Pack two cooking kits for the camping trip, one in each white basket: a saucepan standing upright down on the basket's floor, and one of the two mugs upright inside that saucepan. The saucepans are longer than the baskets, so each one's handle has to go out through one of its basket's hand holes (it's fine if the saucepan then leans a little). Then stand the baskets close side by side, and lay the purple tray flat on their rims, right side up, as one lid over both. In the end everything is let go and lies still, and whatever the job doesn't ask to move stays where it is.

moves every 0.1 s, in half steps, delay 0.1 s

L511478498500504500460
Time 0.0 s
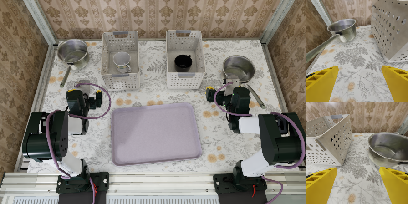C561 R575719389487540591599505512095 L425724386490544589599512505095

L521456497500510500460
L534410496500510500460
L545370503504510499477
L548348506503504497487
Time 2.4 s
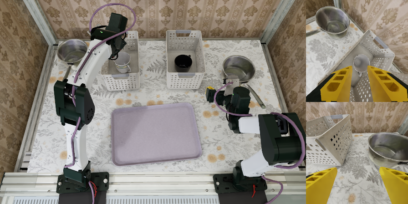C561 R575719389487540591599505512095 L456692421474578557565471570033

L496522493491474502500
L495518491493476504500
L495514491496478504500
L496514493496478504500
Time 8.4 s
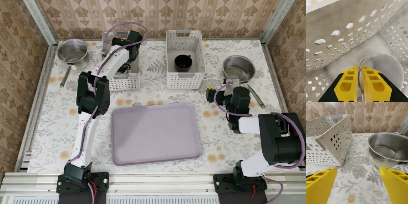C561 R575719389487540591599505512095 L458723420459584536549487586008

hold
L504498502
L503498503
hold
L501498504
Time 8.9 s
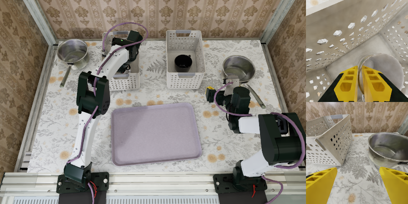C561 R575719389487540591599505512095 L457723420459584535549487586008

L504498504
L504498504
L502498506
L501498504
L502498506
L504498504
L502498506
L501498504
L501498504
L503498503
L503474503
L503450503
L498410504510500496493
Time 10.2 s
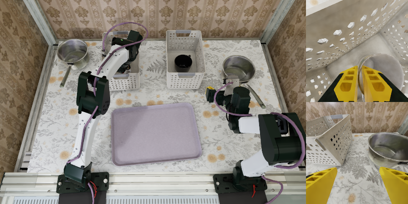C561 R575719389487540591599505512095 L458720420461585536549487586008

L494388502517500495493
L493376495523498496493
L493346493532498491493
L496314498543498488493
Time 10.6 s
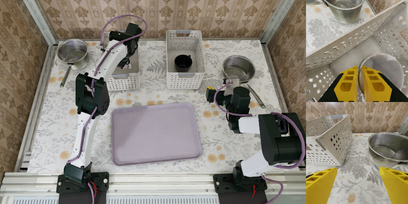C561 R575719389487540591599505512095 L459709420463584540550482585008

L494346502539498490493
L496350504540498488493
L486362496538496488493
L479354492541498485493
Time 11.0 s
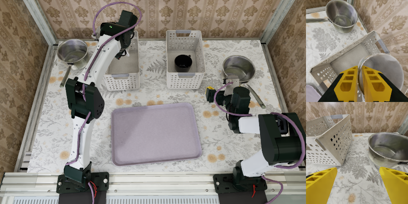C561 R575719389487540591599505512095 L458689419467579552548466581008

L466372477535498482493
L453400465528498483493
L439444452519490486493
L439478452512484487493
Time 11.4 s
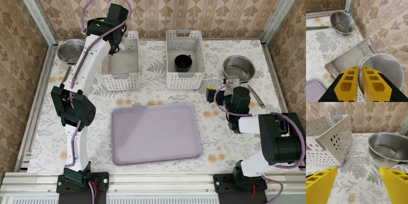C561 R575719389487540591599505512095 L452675411472576559545456578008

L457492463512484487493
L458490462514478485493
L456484456518472484493
L448482447518466484493
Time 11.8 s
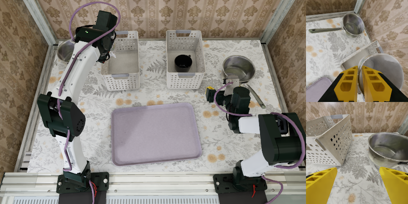C561 R575719389487540591599505512095 L445679402470579553540460582008

L445486441519462486493
L444492440516460488493
L444502440513458491493
L444518446509458495493
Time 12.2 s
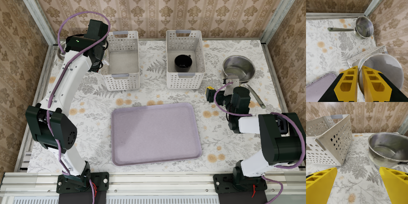C561 R575719389487540591599505512095 L439680391468581550526457587008

L444534443503460500493
L443544441498462504493
L447554446494466508493
L448558450492470512493
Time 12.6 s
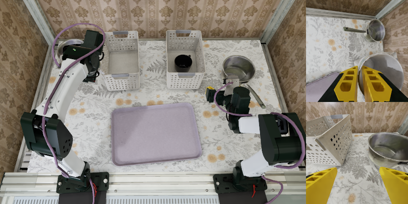C561 R575719389487540591599505512095 L434688382463584540514463592008

L452560455489474515493
L456564456488478516493
L456564459486480518493
L457570461483482517493
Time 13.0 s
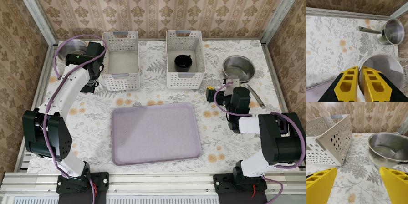C561 R575719389487540591599505512095 L430700374458587527510475596008

L460574464485482519493
L462574469485484519493
L463574474488486519493
L468554483493488517493
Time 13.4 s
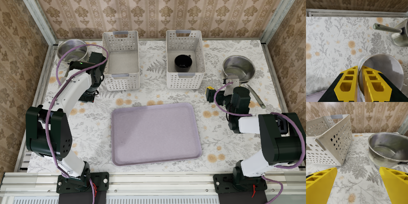C561 R575719389487540591599505512095 L428710368454587516508486599008

L471546491499488514493
L473540497502490514493
L475542498502490514493
L475542496501490513493
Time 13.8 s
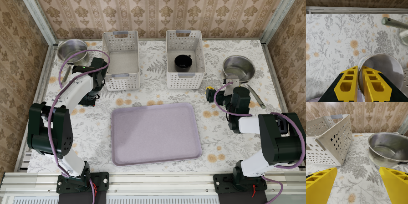C561 R575719389487540591599505512095 L427715367453587515507487599008

L476536497502490514493
L476526497502490514493
L475524496502490514493
L475526496501490513493
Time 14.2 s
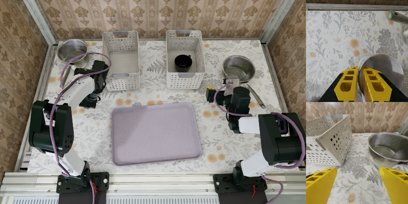C561 R575719389487540591599505512095 L427718368453587515507487599008

L475530493501490513493
L475532493501490513493
L475526490501490513493
L475520493501490513493
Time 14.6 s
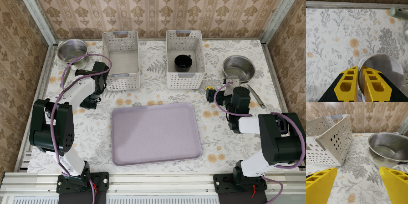C561 R575719389487540591599505512095 L427721368453587515507487599008

L475514493501490513493
L475514493501490513493
L475514490501490513493
L475514490501490513493
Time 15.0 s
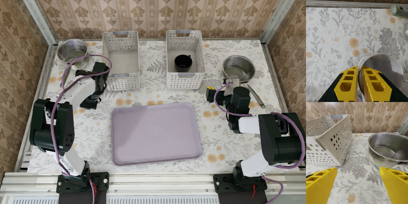C561 R575719389487540591599505512095 L427721368452587515506486599008

L478512490499492511493
L485506495499496508493
L492500499501498504493
L497498500
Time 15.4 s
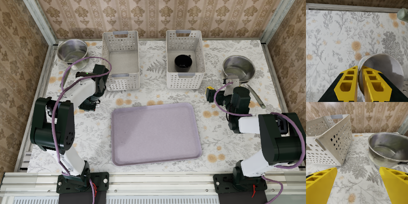C561 R575719389487540591599505512095 L424723367448584513504487599008

hold
hold
hold
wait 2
L501500499500500500514
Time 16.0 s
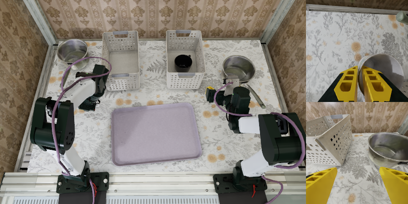C561 R575719389487540591599505512095 L424723367448584513504487599008

L501500499500500500509
L501500499500500500506
hold
hold
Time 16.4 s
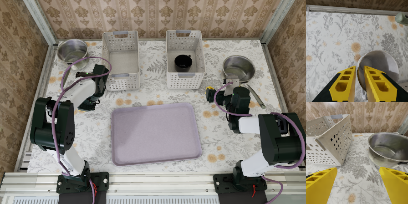C561 R575719389487540591599505512095 L423723367447584513503486599017

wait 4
L501474499
L501446499
L500412503495506497500
L499384511495512494500
L493404517486524491500
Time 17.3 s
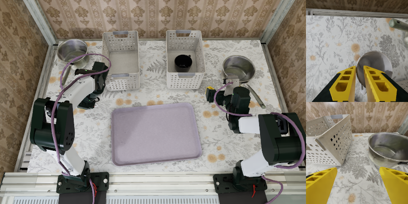C561 R575719389487540591599505512095 L424714369447584514504486599016

L486440515477536486500
L486476515467548484500
L490492522467554481500
L492496534470560481500
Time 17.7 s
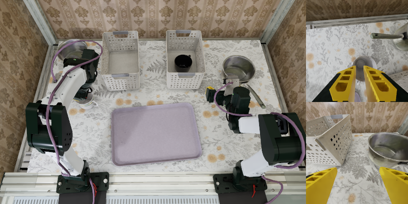C561 R575719389487540591599505512095 L419706373453587514517493598016

L493502541473562481500
L492502545476564482500
L491500550481566482500
L490496555487568482500
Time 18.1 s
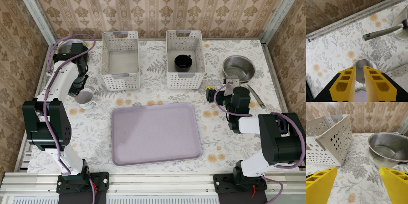C561 R575719389487540591599505512095 L415707377462592513541504591016

L488494559491568484500
L486492563495570486500
L485490567500570484500
L483492574502570487500
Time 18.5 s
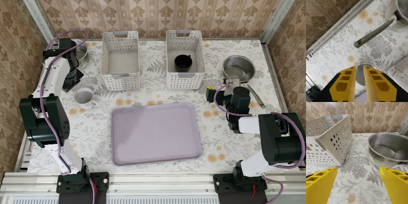C561 R575719389487540591599505512095 L411707381471595515564507577016

L481492584505570488500
L484500600508568491500
L485508610509568492500
L493508594509556492500
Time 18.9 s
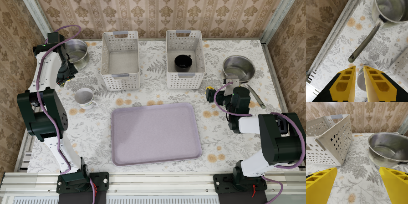C561 R575719389487540591599505512095 L406708391480596520582505557016

L496514595509552492500
L499514592510548494500
L497516593510544494500
L500514575509536495500
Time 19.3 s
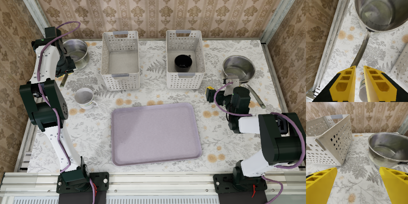C561 R575719389487540591599505512095 L404711402485596523592505540016

L499508568509536495500
L499502559507536493500
L499500557507536493500
L502504544506532492500
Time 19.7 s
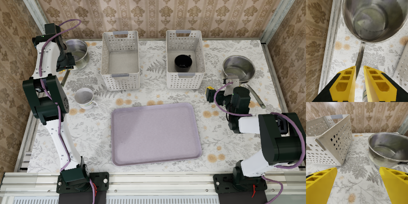C561 R575719389487540591599505512095 L402713411487595527596505528016

L505506536503530492500
L508506527502524490500
L507502529503524492500
L507502526503526492500
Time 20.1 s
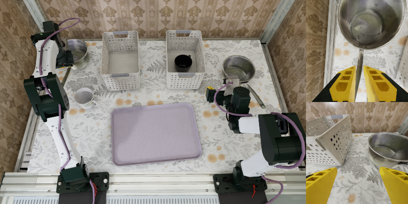C561 R575719389487540591599505512095 L401713413490596528598505519016

L505502530503528492500
L505504530503528492500
L506506524502522490500
L509506516502518490500
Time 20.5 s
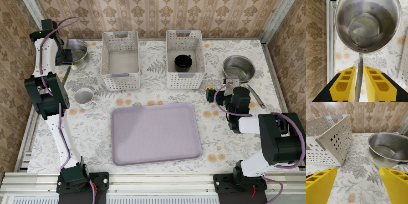C561 R575719389487540591599505512095 L401713416492596528599505511016

L511504512502514490500
L511502512503512492500
L509502513505510490500
L509502513505510490500
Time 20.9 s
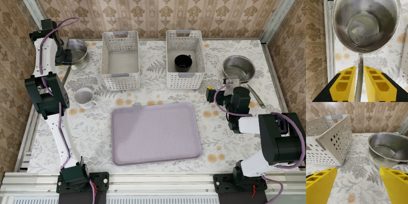C561 R575719389487540591599505512095 L401714416493596528600504509016

L508502515505508493500
L506502510503506495500
L504500507
L503498503
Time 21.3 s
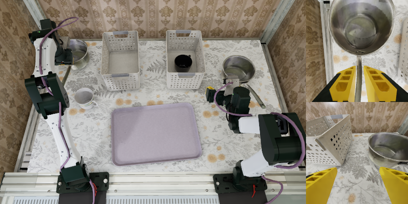C561 R575719389487540591599505512095 L402714417498596529600501505016

hold
hold
hold
L499520501500498500524
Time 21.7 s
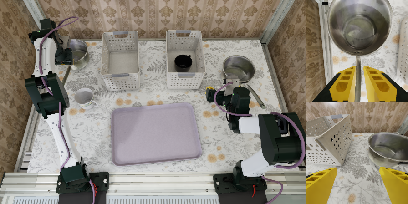C561 R575719389487540591599505512095 L402714418498595530600500505016

L497542503500498500524
L497560505500498500512
L497566505
L495542510
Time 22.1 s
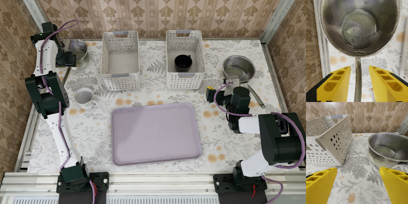C561 R575719389487540591599505512095 L402720417499596528600500505040

L497538511
L497538511
L498542507
L498532504
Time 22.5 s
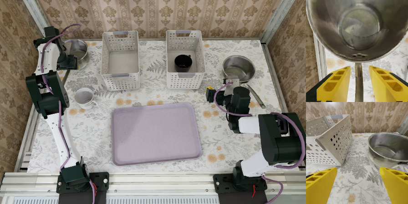C561 R575719389487540591599505512095 L402725418499596529600500505040

L500528506
L498528504
L500532503
L499534501
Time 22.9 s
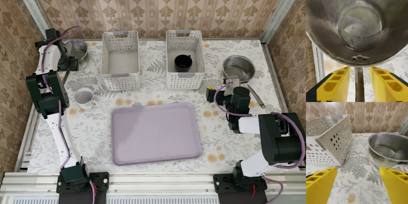C561 R575719389487540591599505512095 L402727418498595530600500505040

L499534501
L499532501
L500530500
L500524500
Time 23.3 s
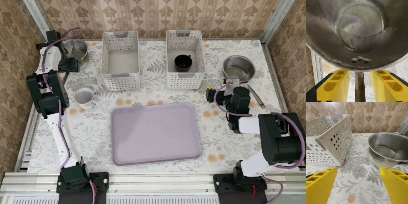C561 R575719389487540591599505512095 L402730418498595530600500505040

L501522499
L500520497
L500520497
L500520497
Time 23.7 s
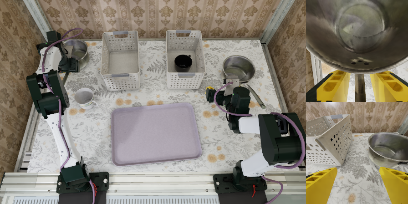C561 R575719389487540591599505512095 L402730418498595530600500505040

L500514497
L500508500
hold
hold
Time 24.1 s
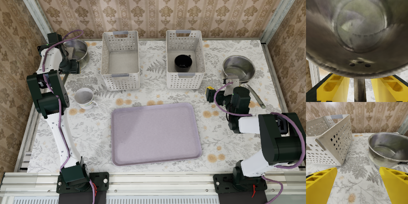C561 R575719389487540591599505512095 L402732418498595530600500505040

hold
hold
hold
L501500499500500500460
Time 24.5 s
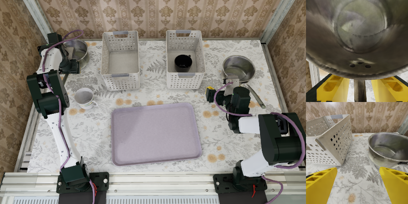C561 R575719389487540591599505512095 L402732418498595530600500505040

L501500499500500500460
L500500500500500500484
L501500499500500500490
L501500499500500500490
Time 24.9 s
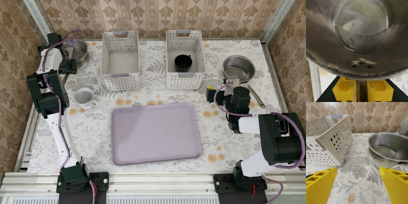C561 R575719389487540591599505512095 L401732418498595530600501505011

L501500499500500500490
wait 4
L508482476487500498490
L514466453476500494490
L514438450476500494490
L513414454479500495490
L504394486494500500490
L493376519512498505490
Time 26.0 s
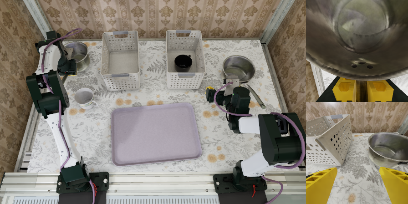C561 R575719389487540591599505512095 L403727411502599516600497505011

L492374539531494510490
L494374548543488515490
L511378530542484517490
L523362523544482517490
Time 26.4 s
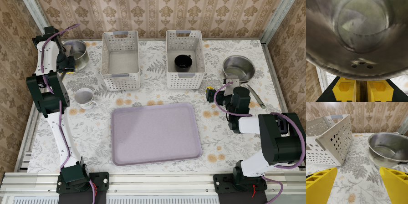C561 R575719389487540591599505512095 L403725411500599516599498510011

L519350531547486517490
L509350546549492516490
L495364552547494514490
L503360548547492514490
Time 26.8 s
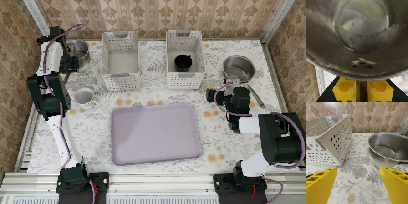C561 R575719389487540591599505512095 L408720410498598520599500514011

L519344542549490516490
L512346540549490516490
L509352540547494514490
L514340555556494515490
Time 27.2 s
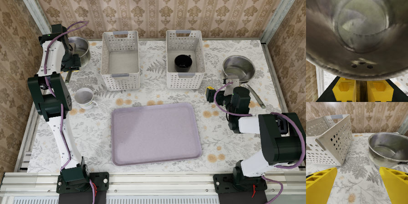C561 R575719389487540591599505512095 L411715410495597523599501517011

L504354553550494514490
L497364548547494514490
L509340559557494516490
L505342557557494516490
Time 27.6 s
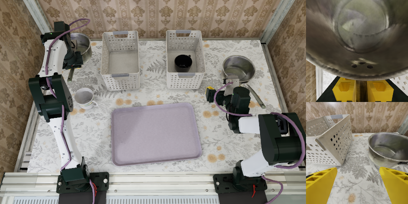C561 R575719389487540591599505512095 L413714411494597525598501519011

L501342555556496515490
L496348549553496514490
L489358545549496513490
L488362543547496514490
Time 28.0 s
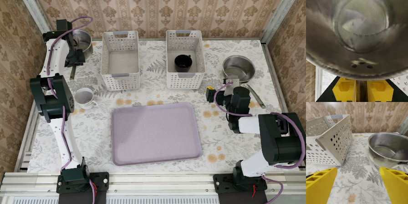C561 R575719389487540591599505512095 L415711413493595529598501519011

L489362542546496513490
L508344563559496515490
L511358560556498512490
L530362573562498512490
